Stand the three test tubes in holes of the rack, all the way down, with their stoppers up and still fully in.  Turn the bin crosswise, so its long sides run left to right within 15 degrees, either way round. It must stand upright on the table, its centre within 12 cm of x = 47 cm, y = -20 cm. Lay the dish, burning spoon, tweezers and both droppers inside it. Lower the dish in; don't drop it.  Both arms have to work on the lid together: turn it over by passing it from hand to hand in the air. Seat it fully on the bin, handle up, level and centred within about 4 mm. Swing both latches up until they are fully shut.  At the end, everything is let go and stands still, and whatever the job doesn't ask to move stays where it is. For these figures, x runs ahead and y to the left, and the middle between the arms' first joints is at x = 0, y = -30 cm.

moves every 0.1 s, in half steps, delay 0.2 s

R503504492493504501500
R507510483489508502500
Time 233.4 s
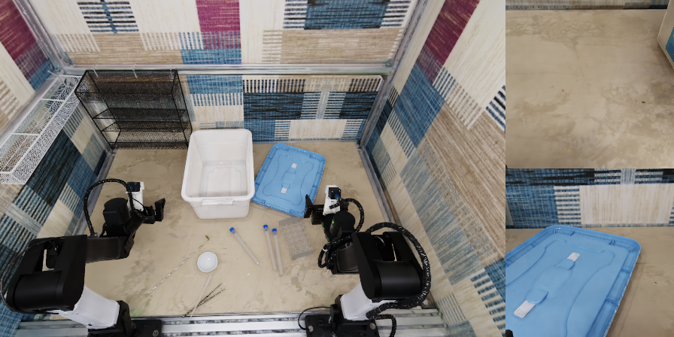C551 R553692382495524597600499505094 L410702379509542590600497491094

R517518461474518507487
R526526445463528509487
R532540433451534511483
R538562425440538513489
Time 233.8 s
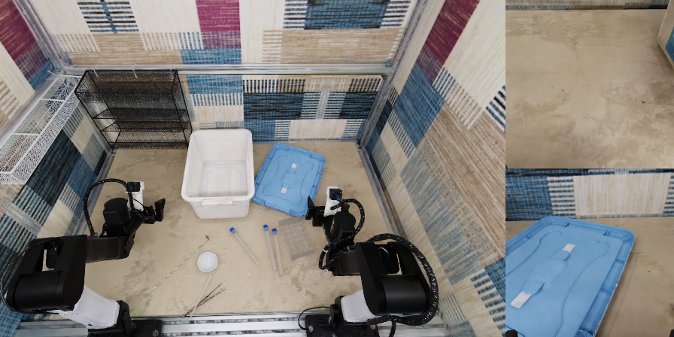C551 R554693379499529596600500501085 L410702379509542590600497491094

R542584418430542514484
R541580416430544514489
R540568415432544514485
R541560414434544513490
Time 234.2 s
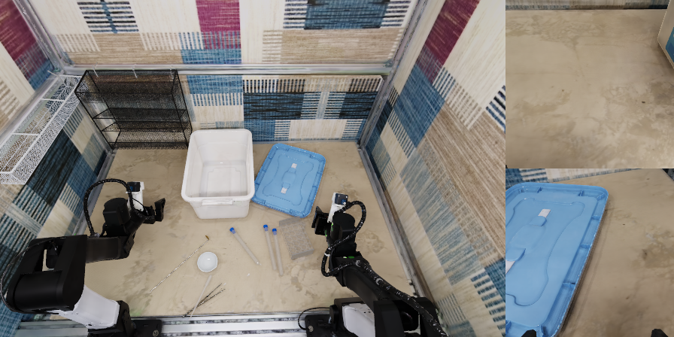C551 R558698369511550586599504485065 L410702379509542590600497491094

R542556411435544511486
R539550408438544511490
R537542415444540509488
R532536421451536508493
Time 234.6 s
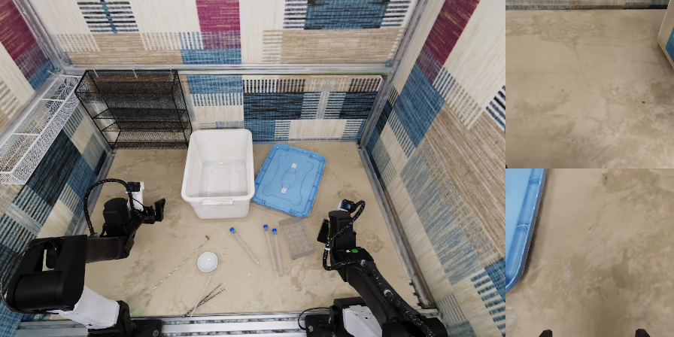C551 R564707358521574564594503467047 L410702379509542590600497491094

R527526437460530506493
R525518449469526504500
R519506467480520501500
R516500478487514501500
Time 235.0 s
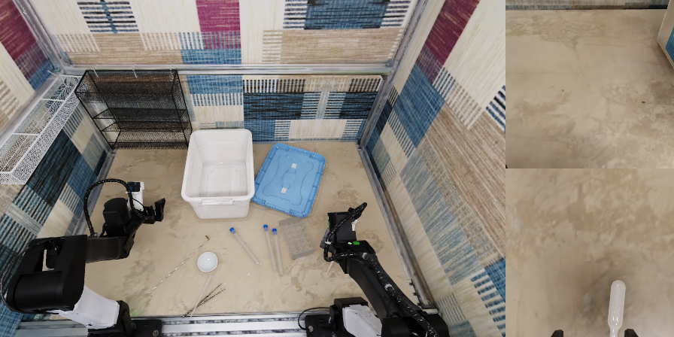C551 R567713348524588542589497454036 L410702379509542590600497491094

R511494488494510500500
R509490495496508498500
R506490498499506498500
R507488499499506498500
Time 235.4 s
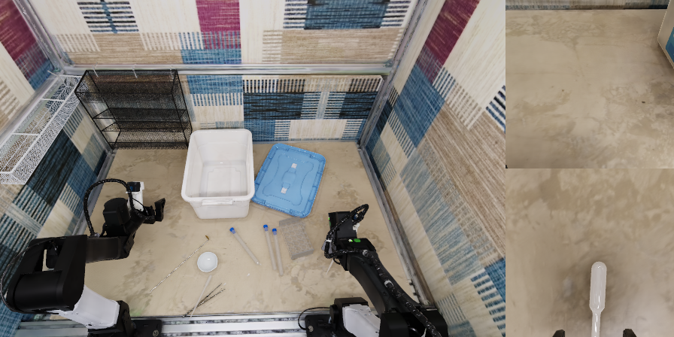C551 R568715344525590535586495450035 L410702379509542590600497491094

R507490499
R507490499
R506488500
R506488500
R507488502
R507488502
R507488502
R506490500
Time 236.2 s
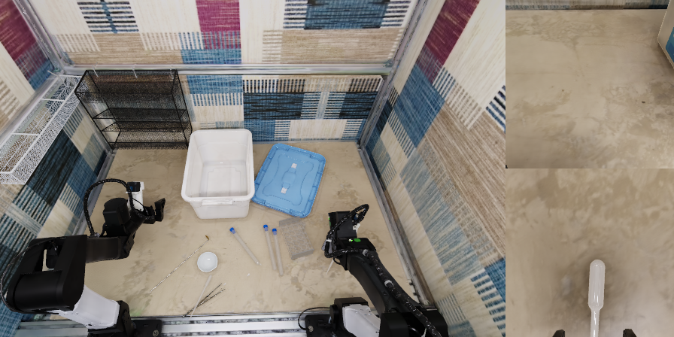C551 R568715344525591534586495449035 L410702379509542590600497491094

R506490500
R507492499
R507494499
R507494499
R507492499
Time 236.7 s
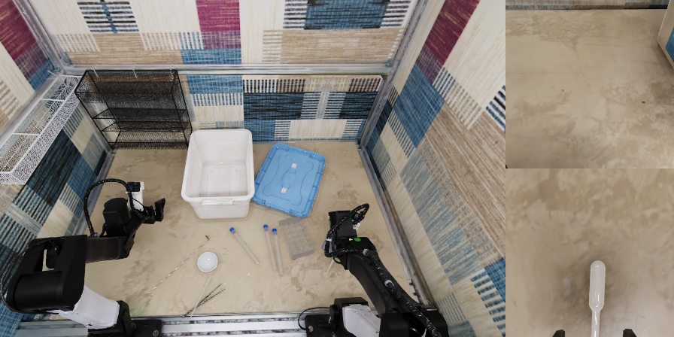C551 R568715344525591534586495449035 L410702379509542590600497491094

R507492499
R507492499
R506492500
R506492500
R506494500
R506496498
R504496499
R504496499
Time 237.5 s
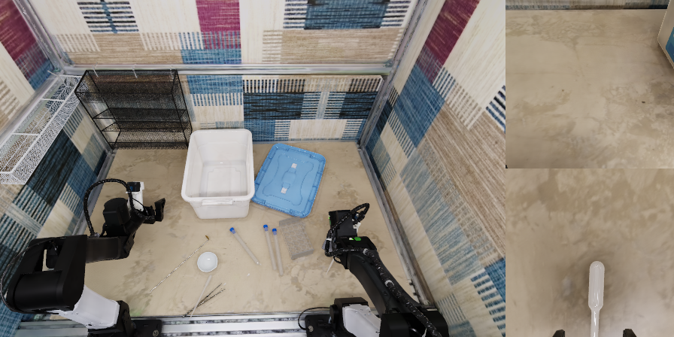C551 R569714344525591534586495449035 L410702379509542590600497491094

R506502500
R507508502
R505510503500504497500
R505514503502506499500
R505516503503506497500
R504518502502506499500
R506524500
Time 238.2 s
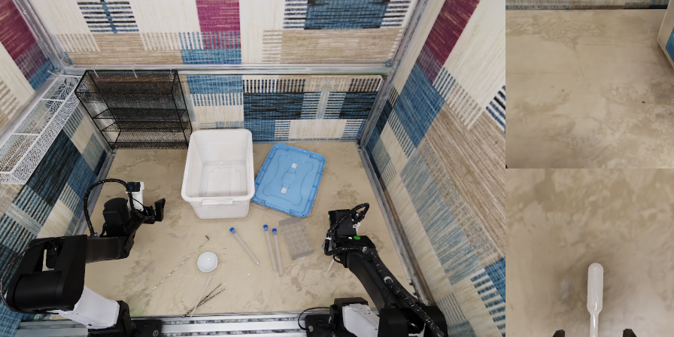C551 R569715345526591533585495448035 L410702379509542590600497491094

R506524500
R506524500
R506522500
R507522502
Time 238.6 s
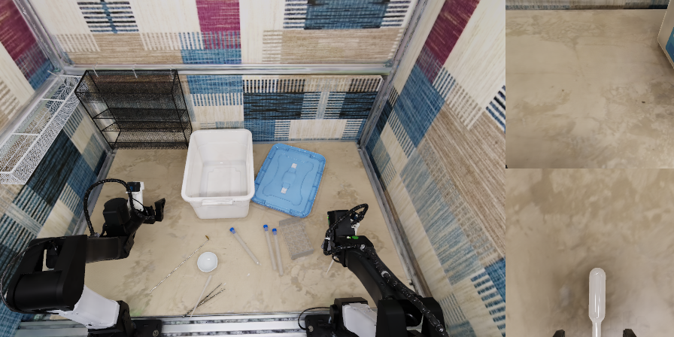C551 R569717346526591533584495447035 L410702379509542590600497491094

R507522502500504497500
R510522502
R510522502
R510522502
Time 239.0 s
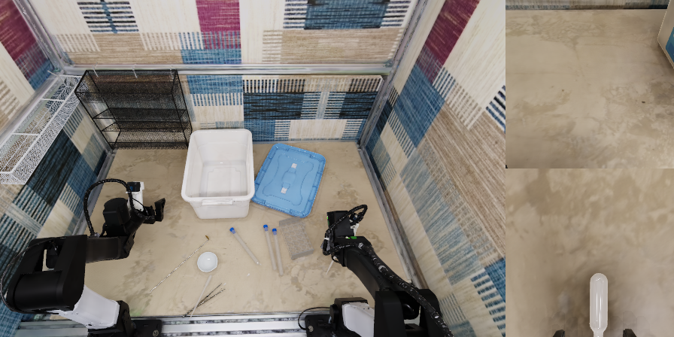C551 R570720346527591532584495446035 L410702379509542590600497491094

R510522502
R510522502
R507520502
R507520502
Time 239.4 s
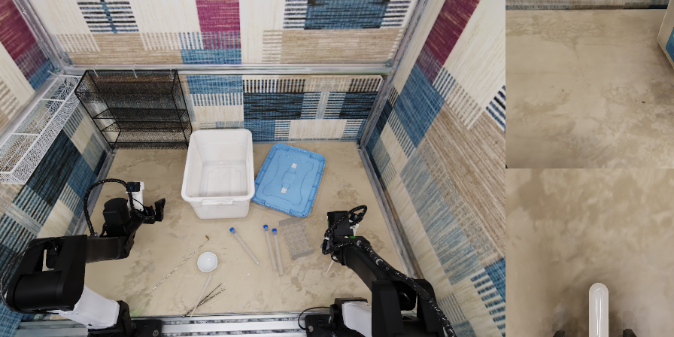C551 R571722348527591532583495445035 L410702379509542590600497491094

R507522502
R508522501
R507522502
R506528498
